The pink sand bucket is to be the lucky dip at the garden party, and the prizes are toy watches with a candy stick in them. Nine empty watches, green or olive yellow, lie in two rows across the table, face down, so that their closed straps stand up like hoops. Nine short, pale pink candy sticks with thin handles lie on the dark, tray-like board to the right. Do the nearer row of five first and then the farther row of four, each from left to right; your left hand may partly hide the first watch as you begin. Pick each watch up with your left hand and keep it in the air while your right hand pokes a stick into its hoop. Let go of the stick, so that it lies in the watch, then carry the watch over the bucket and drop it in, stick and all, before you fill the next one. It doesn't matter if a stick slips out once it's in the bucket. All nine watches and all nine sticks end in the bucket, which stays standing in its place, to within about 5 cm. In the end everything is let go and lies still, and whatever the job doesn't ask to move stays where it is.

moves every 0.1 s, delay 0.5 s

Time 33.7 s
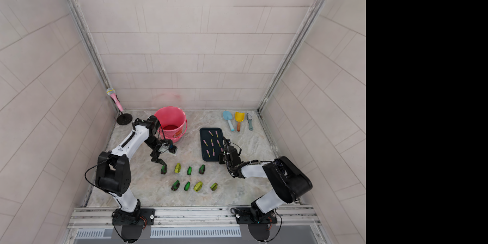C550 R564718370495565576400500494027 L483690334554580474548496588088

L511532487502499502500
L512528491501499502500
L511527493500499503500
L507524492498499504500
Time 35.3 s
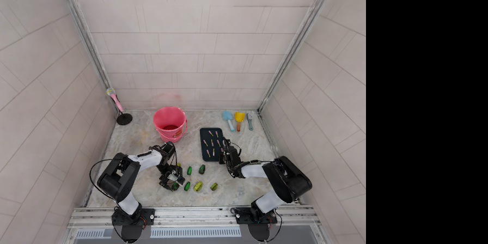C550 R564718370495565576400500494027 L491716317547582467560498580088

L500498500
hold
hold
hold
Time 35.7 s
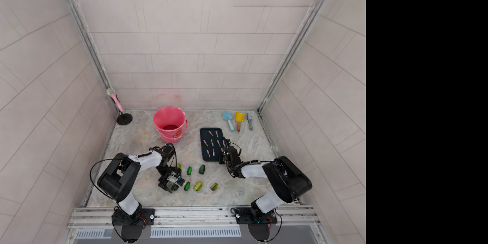C550 R564718370495565576400500494027 L490717316545583466560501580088

hold
R500500500499500500492 L501499500500500500492
R500500500499500500492 L501499500500500500492
R500500499499500500485 L501499500500500500484
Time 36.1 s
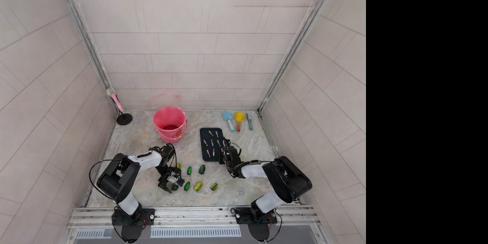C550 R564718370495565576400500494027 L490717316545583466560501580088

R500500499499500500487 L500499501500500500484
R500499499499500500490 L500499501500500500484
R500499500499500500494 L501499501500500500484
R499492501501500501500 L501491501500500500484
R498485503504500502500 L501484502500499500484
R495467506509498505500 L501466502500499500492
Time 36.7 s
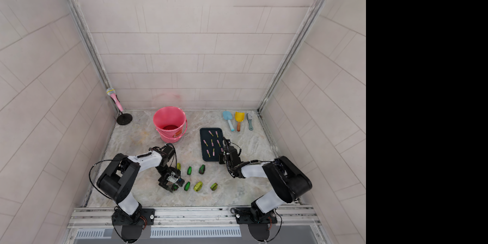C550 R564718370495565576400500494006 L490717315545583466560501580067

R491450512514497508496 L500452501500499500492
R470448506511478512496 L506446517498486499492
R448456497505459515496 L511447532495473499490
R443466491499451515496 L517461553496462496490
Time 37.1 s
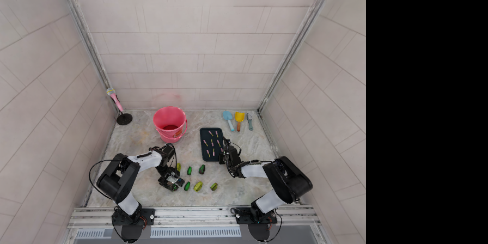C550 R565717369496567574400501494006 L490714316545583466560501580061

R442468490498450514496 L522471569499456492490
R446466489498451514496 L524478575502455490490
R449466488498452513496 L525479580505456490490
R453469486497453512496 L523481579507459491490
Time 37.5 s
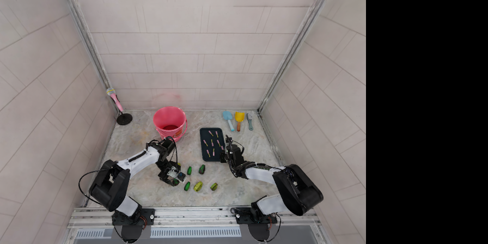C550 R561708369483563576402495482006 L493699321549583473552497585061

R456473483495453511496 L520483576508462493490
R459474480494453510496 L517487564508469494490
R461473479493454509496 L516488555508475496490
R463472479493455509496 L514491540507484497490
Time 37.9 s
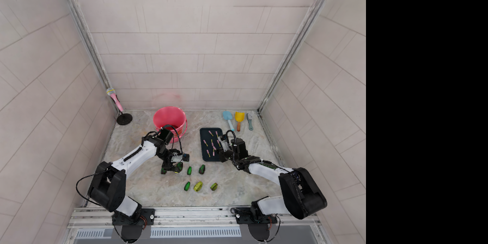C550 R548702366447565555419481445006 L498691339559580496513496599061

R465472478492456508496 L512492530506490497490
R468473481493459508496 L509494522506494497490
R468475482493462507496 L507495518505497498490
R472478486494469507496 L507495516505498498490
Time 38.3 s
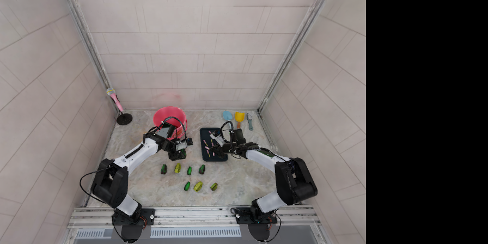C550 R537697364428565522448470420006 L502688355559578518481492598061

R475481491496474506496 L507496515505499498490
R479484496498482507496 L506496514505499498490
R481487502501488507496 L506496514505499498490
R486490500501493507496 L506496512505499498490
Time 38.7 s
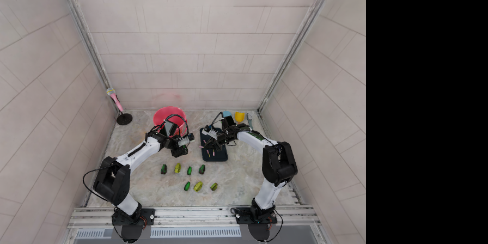C550 R528691364425565488482463409006 L503688359558578523474491596061

R488491500501496507496 L505496509504500498490
R490492499500497507496 L503497506
R490493501501498507496 L501499503
R489493502501498507496
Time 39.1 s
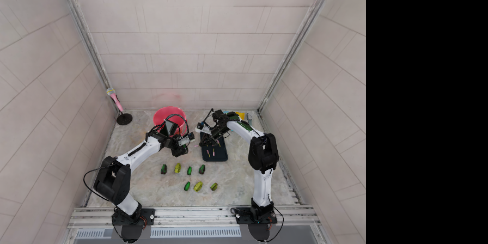C550 R523688365429564472501461408006 L504687361558577525473489596061

R489493502501498507496
R490494502501499507496
R493495501501499505496
R496497501501500503496
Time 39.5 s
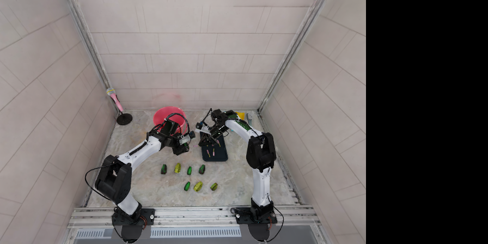C550 R523687364429564470503461408006 L505686363559576528473487595061

R499499502 L500501498
L500501498
hold
hold
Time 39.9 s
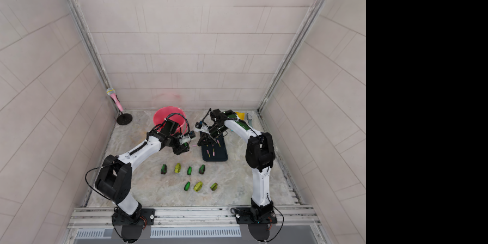C550 R520686364426560470506461408006 L505686363559575528473487595061

hold
hold
R499501498 L502501497
R497502496500499499496 L504501495499501500490
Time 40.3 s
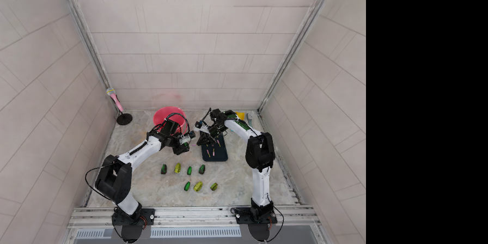C550 R520686365426560470507462408006 L505686363559575528473487595061

R493502493500497499496 L506501493499502500490
R491502489499496499496 L509501491499503500490
R489502488499496499496 L511501489499504500490
R489502488499496499496 L511501489500504500490
R490502488499496499496 L510501490499504500490
R491502489499497499496 L509501491499503500490
R494502491 L506501493
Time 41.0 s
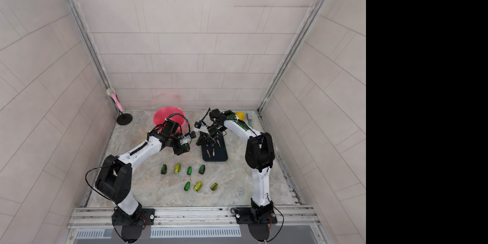C550 R518685363426560469509463408005 L507686362560575527474487596061

R496502493499498499496 L505501494499502500490
R499502496 L502501496
R500502497 L501501497
R500502497 L501501498
